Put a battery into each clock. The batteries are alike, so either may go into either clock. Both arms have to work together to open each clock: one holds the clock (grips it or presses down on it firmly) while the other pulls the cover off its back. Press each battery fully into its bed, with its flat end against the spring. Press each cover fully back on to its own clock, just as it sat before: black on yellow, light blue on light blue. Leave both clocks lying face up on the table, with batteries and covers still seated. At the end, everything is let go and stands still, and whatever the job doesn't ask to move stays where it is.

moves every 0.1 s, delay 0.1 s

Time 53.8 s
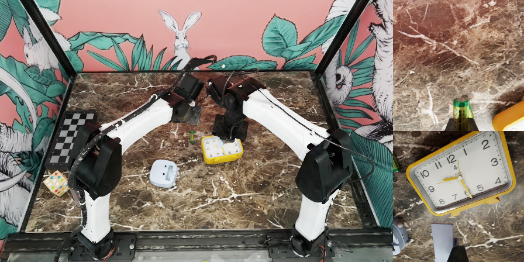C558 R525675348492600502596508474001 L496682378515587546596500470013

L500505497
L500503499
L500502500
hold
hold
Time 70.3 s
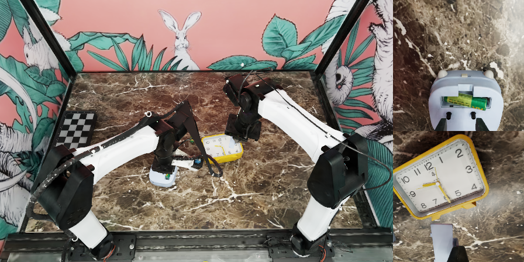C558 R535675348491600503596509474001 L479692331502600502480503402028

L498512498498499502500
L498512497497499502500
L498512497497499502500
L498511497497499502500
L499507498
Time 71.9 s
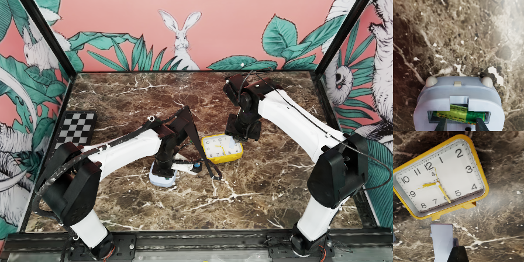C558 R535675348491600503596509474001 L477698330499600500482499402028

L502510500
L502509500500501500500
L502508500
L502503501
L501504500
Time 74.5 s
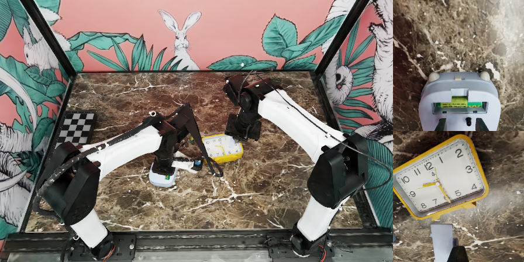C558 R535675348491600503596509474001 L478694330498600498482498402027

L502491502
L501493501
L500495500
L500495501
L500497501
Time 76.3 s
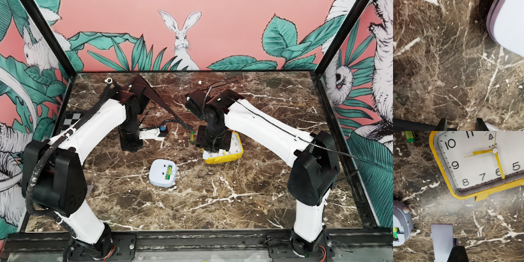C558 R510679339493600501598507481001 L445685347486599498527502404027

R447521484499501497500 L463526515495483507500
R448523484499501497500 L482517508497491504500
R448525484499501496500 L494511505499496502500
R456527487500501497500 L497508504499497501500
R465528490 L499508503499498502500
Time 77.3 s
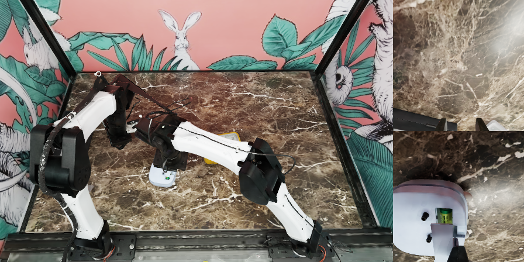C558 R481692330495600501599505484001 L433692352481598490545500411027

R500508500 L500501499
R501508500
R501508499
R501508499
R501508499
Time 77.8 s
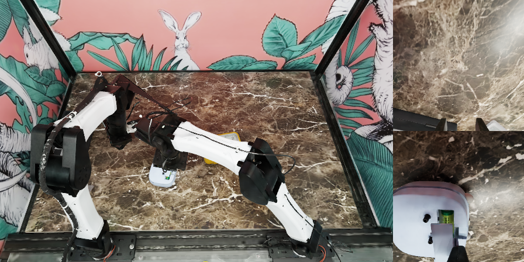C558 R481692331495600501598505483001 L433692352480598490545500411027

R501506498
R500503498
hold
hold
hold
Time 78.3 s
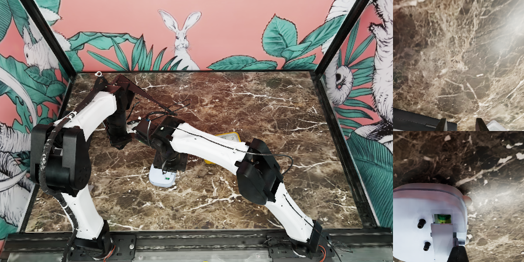C558 R481694330497600501598504483001 L433692352480598490545500411027

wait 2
R499501500
R498502500
R498503499499499500500
R497503499
R497502499
R497499500
R497498500
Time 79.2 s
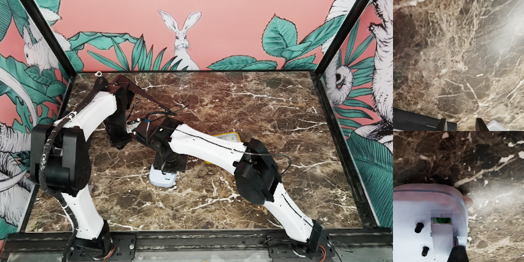C558 R481696330498600500599502483001 L433692352480598490545500411027

R497498500
R497499500
R496500500
R497502500
R497504500
R498505500
R499505499
R500505498
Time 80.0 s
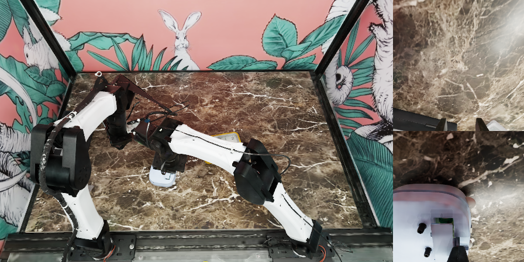C558 R480696330497600501599503483001 L433692352480598490545500411027

R501505498
R500505500499500502500
R498504502500500504500
R497503502500500507500
R496499503501500511500
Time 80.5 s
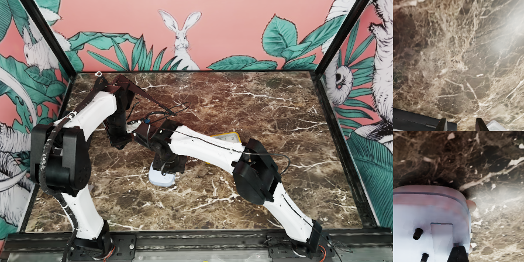C558 R480698330496600501598504483001 L433692352480598490545500411027

R499499501501500511500
R500500500501499511500
R501500499500499508500
R502500499499500506500
R501500499499500504500
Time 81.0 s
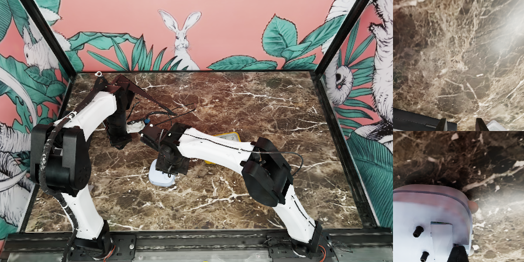C558 R480698330486599504598514484001 L433692352480598490545500411027

R502501499498500503500
R502501498
R503501498
R503501498
R502501498
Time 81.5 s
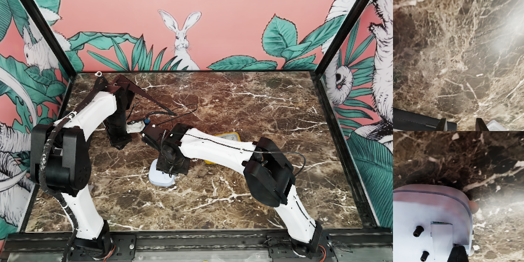C558 R480698330484599504597516483001 L433692352480597490545500411027

R501501498
R501501498
R502501499
hold
hold
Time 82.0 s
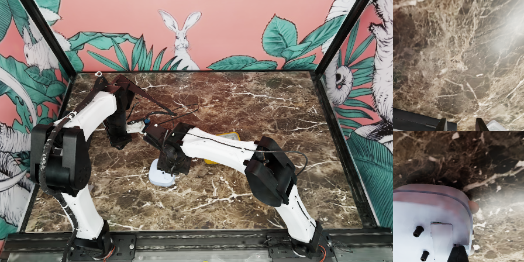C558 R480698330483598502597517483001 L433692352480597490545500411027

hold
R501501499500500499514
R501500500500500499513
R501500500500500499508
hold
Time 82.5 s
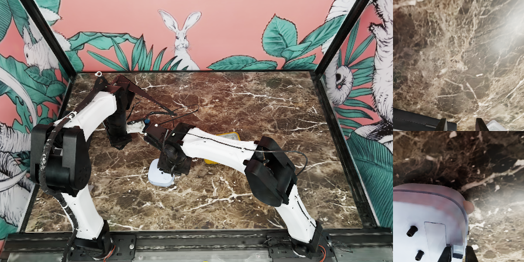C558 R481699330483599502597517483013 L433692352480597490545500411027

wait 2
R498500500
R497502499
R497503499
R498505499501499499500
R498505499
R498505499
R498505499
R498505499
R499503499
R500502498500500498500
R500497498
R500493498
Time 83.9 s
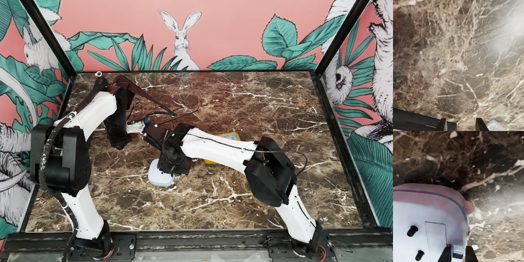C558 R481699330484599502597517483013 L433692352480597490545500411027

R500484498
R500475498
R499472500500500501500
R497472502
R499479502
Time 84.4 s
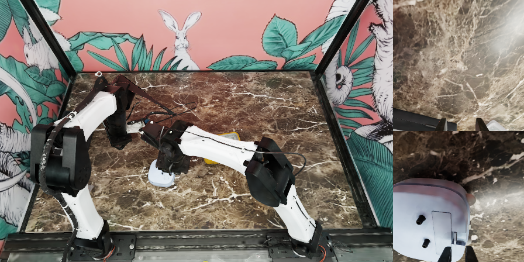C558 R481695329486599501598514484013 L433692352480597490545500411027

R499484502
R499488502
R498489502501500503500
R497488503502500503500
R497489503502501503500
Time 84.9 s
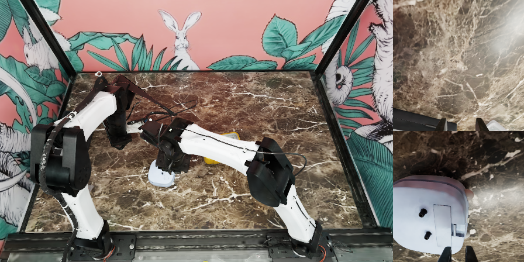C558 R481693329487599501598513484013 L433692352480597490545500411027

R497489503502501503500
R498490502501501503500
R498491502
R498492502
R498492502
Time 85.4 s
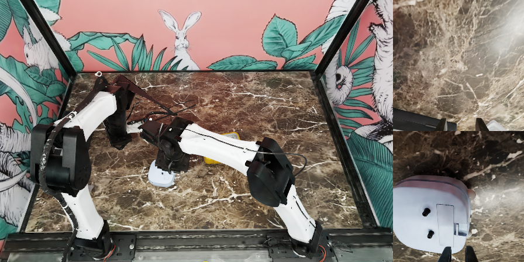C558 R480692329486599501598514484013 L433692352480597490545500411027

R499493501
R499495500
hold
hold
R500502500
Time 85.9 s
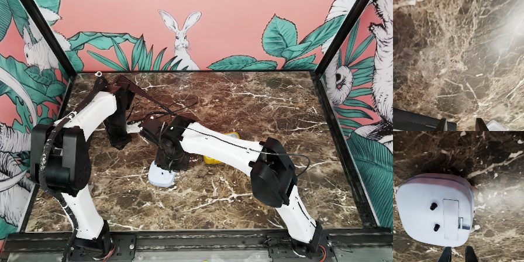C558 R480690329484599502597516484013 L433692352480597490545500411027

R500502500
R500502500
R500502500
R500502500
R500502500
R500502500
R500502500
R506501507500502499500
R512500515500504499500
R524497531500509499500
R536494545500513499500
R546492555500517499500 L502491496499501500511
R550490558500518499500 L505482492497502501511
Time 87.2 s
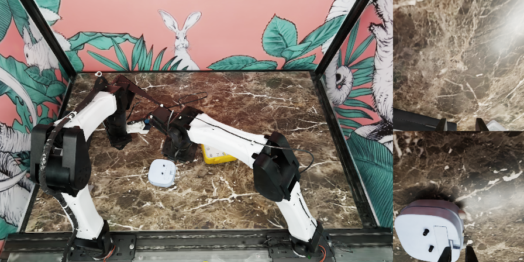C558 R487690340484599503595516473013 L433692352480597490545500411030

R549492559500518500500 L522472481496509506535
R548496558500517500500 L539464473496516509529
R545505554499516499500 L561469468498523511532
R543515549498515498500 L568475466500525511518
R532523534496511497500 L572485470504526510521
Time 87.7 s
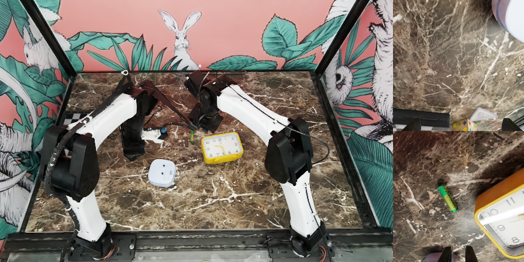C558 R507684367483598512583521449013 L448686343470594488525495403079

R523524522495507496500 L573492473506526509512
R510518508496503497500 L571506476506524507506
R502514501496500497500 L569520478505522506500
R501513497496500497500 L543526485503513505500
R501513497497500498500 L524526493502507503500
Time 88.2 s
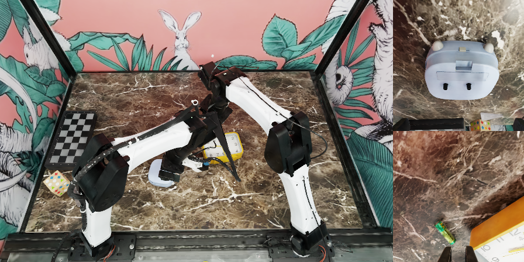C558 R514687377485598513578520441013 L478689330458591504486498401095

R502514496496500497500 L508514502503501500500
R502515495496499497500 L501506505503499500500
R502514496496499497500 L501503504
R501511497497499498500 L501501504
R501505498 L500501503
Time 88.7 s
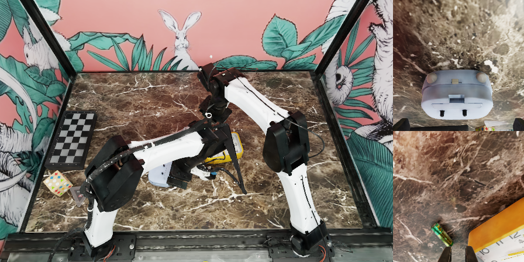C558 R515690376486599510578517440013 L482693328458590506482498402095

L500501503
L500501503
L500501502
hold
hold
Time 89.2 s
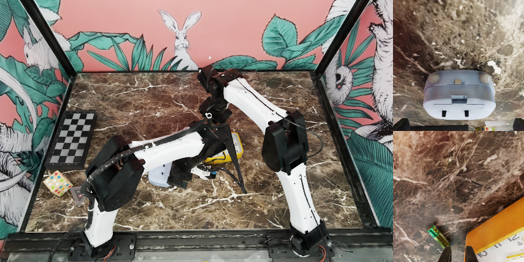C558 R515691376487599509579516440013 L482694329457590507482500402095

hold
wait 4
L501504503501500498500
L502509507503501497500
L500517506503502496500
L497523505503503496500
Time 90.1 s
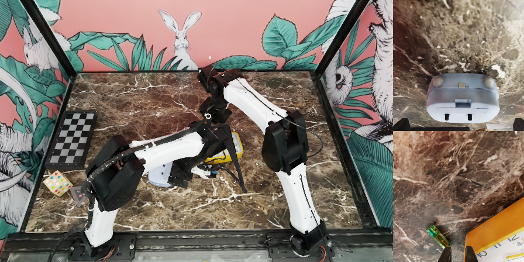C558 R515691376487599509579516441013 L483695330459591509483502402095

L495519502502504497500
L495512501501503497500
L499503502502503497500
L501498502502502497500
L500496502501502498500
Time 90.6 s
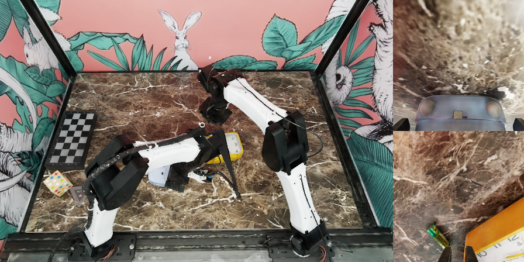C558 R515691376487599509579516441013 L480703329459591509481502402095

L498497501
L495500501499500500500
L492503502498499501500
L491503501
L492505500498500502500
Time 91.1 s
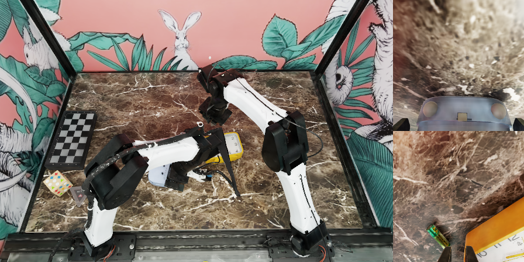C558 R515691376487599509579516441013 L479703330459591509483502402095

L495504498498501502500
L497503498498501502500
L497503498
L497502498
L498501499
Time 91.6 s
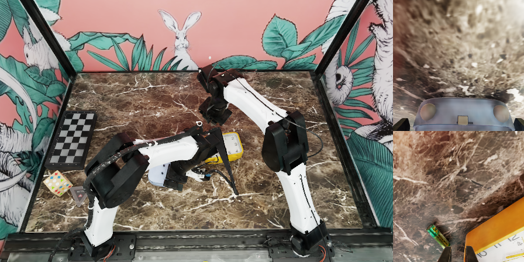C558 R515691376487599509579516441013 L478704331458590508483501401095

L498500499
L498500499499501501475
L498500499499501500475
L498501499499501500482
L498501498499501500482
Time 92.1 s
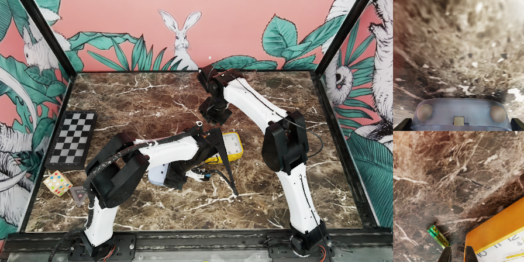C558 R515691376487599509579516441013 L478704331457590508483501402089

L499501498499500500482
L499501498
L499501498
L499501498
L499501498
L499501498
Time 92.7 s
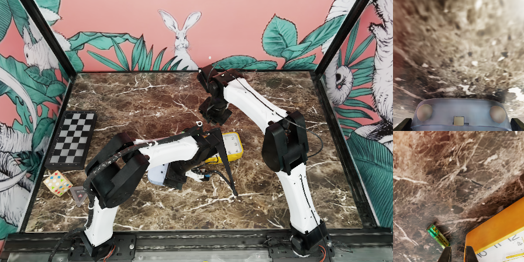C558 R515691376487599509579516441013 L478704331457590509482501402089

hold
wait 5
L499497497498500500490
L498493495497500500490
L508486493495502493490
L517479491493503486490
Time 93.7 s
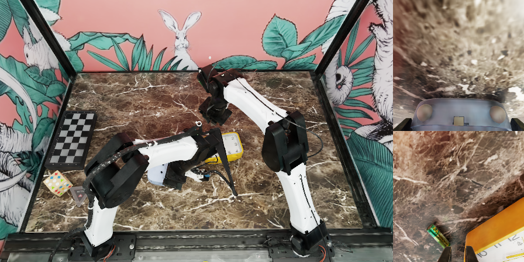C558 R515691376487599509579516441013 L477704331457590508482500402089

L531468484490509466490
L542457480490514448490
L543450478489516438490
L544448480490518435490
L540455482489519437490
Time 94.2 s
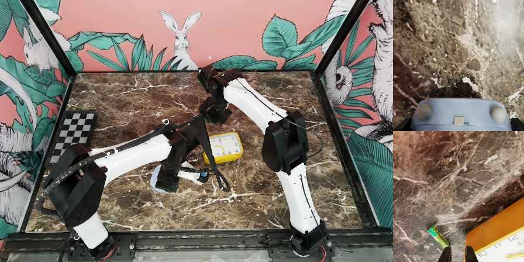C558 R515691376487599509579516441013 L482694322501600494474494404089

L535460481488519439490
L530465482487518441490
L527467483487516441490
L523472486488514447490
L520477488488511454490
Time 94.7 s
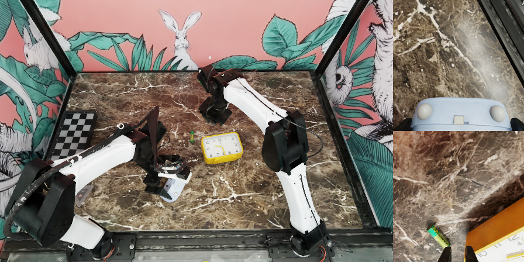C558 R515691376487599509579516441013 L486688313558575469459494409088

L516486494492508468490
L511493498496505480490
L509490502501503487490
L508489504502502491490
L507488504502501493490
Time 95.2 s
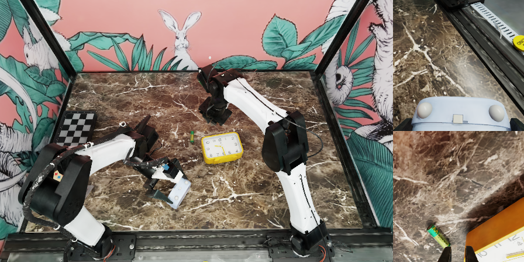C558 R515691376487599509579516441013 L488688310573553457452496412088

L507489504502501494490
L508492506503501494490
L509495509504501494490
L508501509504500495490
L507506508504500496490
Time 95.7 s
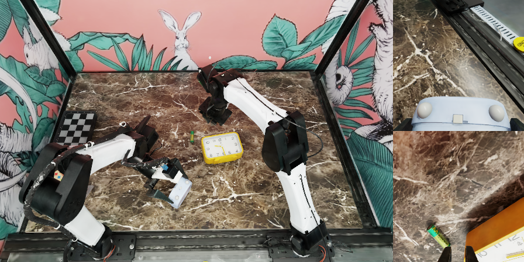C558 R515691376487599509579516441013 L489688310575551457451498413088

L505505505502500497490
L504504502500500498490
L504501502
L503501502
L502501503501500499514
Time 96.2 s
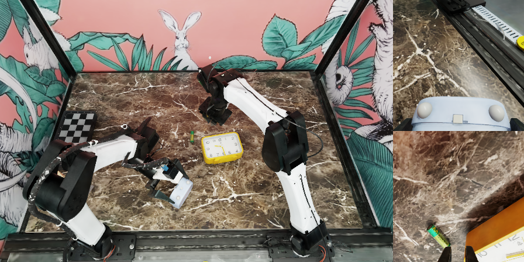C558 R515690376487599509579516441013 L489690311576549457451499413088

L502501503501501500509
L502501503502501500508
L502499503
L502498504
L502498503
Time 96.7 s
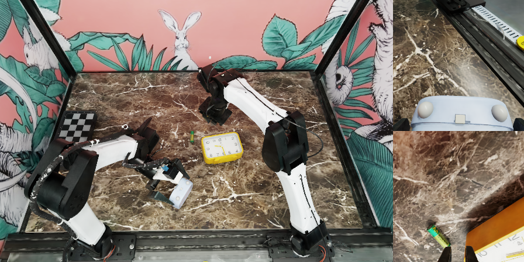C558 R515690376487599509579516441013 L489691311576549457451499413095

L500494501
L498491499501499500500
L497480497
L497469495499500501500
L500468497
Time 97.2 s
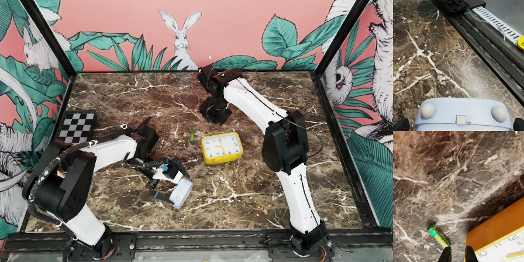C558 R515690376487599509579516441013 L490688311576549458451501413095

L503473500499501501500
L501484497
L499491496
L496500497502499510500
L493507502506498519500
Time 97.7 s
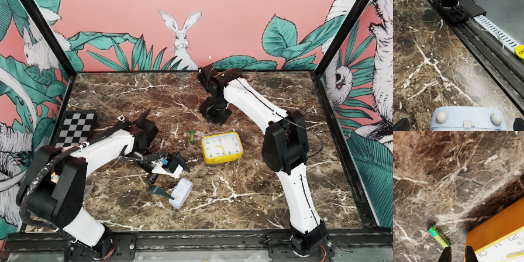C558 R515690376487599509579516441013 L490682312576549458451501413095

L490507502513497532500
L488506503518496541500
L486502502522495546500
L482501503524493550500
L479501506526492551500
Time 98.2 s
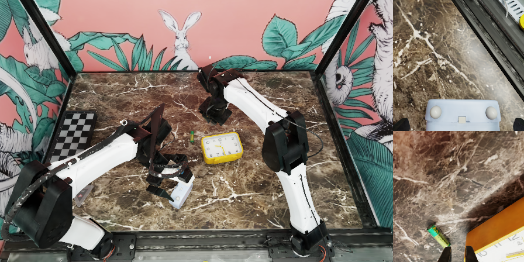C558 R515690376487599509579516441013 L490682311551580469449499414095

L478500509528491551500
L478499511531492551500
L479501512532492553500
L483503511532494551500
L487501511532495547500
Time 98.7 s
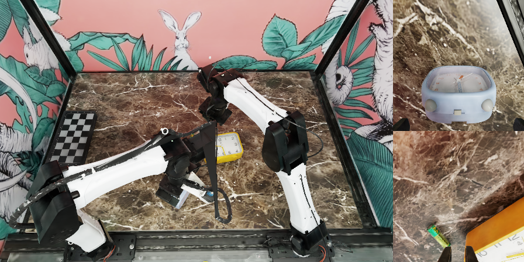C558 R515690376487599509579516441013 L490682310496600499449497414095

L494501509524496533500
L500501506517497520500
L497497506511497511500
L495495506508498506500
L494494504506499505500
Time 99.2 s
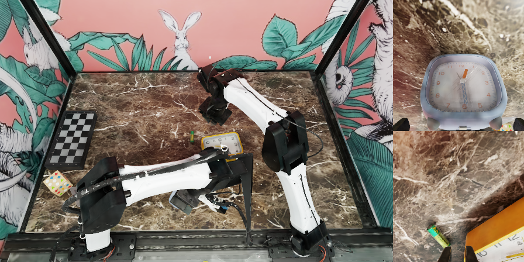C558 R515690376487599509579516441013 L492686310465592517450497413095

L495495503505500504500
L495496503505500504500
L496496503505500503500
L497497503504500503500
L498498502
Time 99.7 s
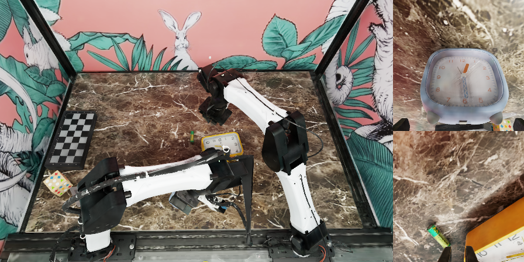C558 R515690376487599509579516441013 L491685310463591520451499413095

L498499502
hold
hold
hold
hold
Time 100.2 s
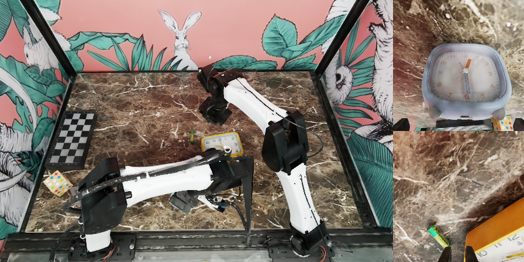C558 R515690376487599509579516441013 L491684311462590522451500413095

L503505499500502497500
L505509499501504494500
L502511497501505494500
L499508496501505494500
L501501498501504493500
L503496500501503493500
L504495501501503494500
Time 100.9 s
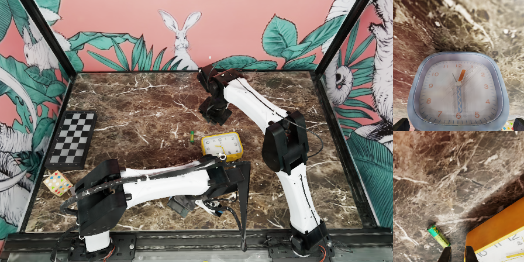C558 R515690376487599509579516441013 L490688310463590523449501414095

L503496500501502496500
L501498501501502497500
L500499502500501498500
L499503503500500500500
L498507503499500501500
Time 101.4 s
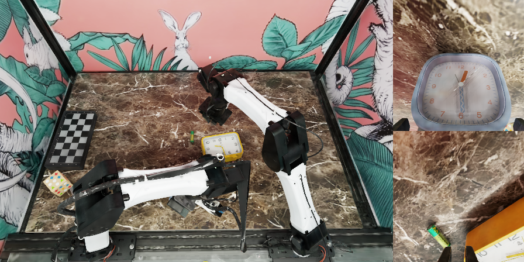C558 R515690376487599509579516441013 L490688310465591523448502415095

L498509503499500502500
L497510503
L497510502499500503500
L497508502
L498507502
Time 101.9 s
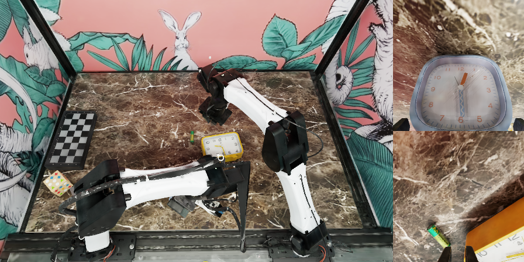C558 R515690376487599509579516441013 L490689310464590523447501415095

L498506502
L498505502
L498505502
L499505502499500501474
L499503502499500501474
L499502501499500500484
